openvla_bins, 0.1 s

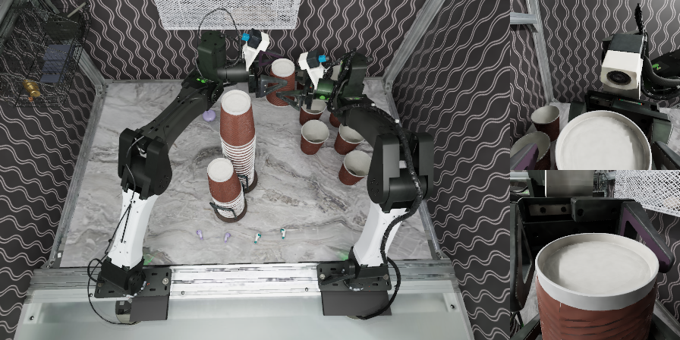R 81 -241 756, -96 -21 20, 28 -86 43, 76. L 68 -267 719, 100 -5 7, 8 88 -46, 89. Camera 830, 0 -43 -90

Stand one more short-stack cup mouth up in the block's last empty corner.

128 128 128 128 128 128 208 128 128 128 128 128 128 255
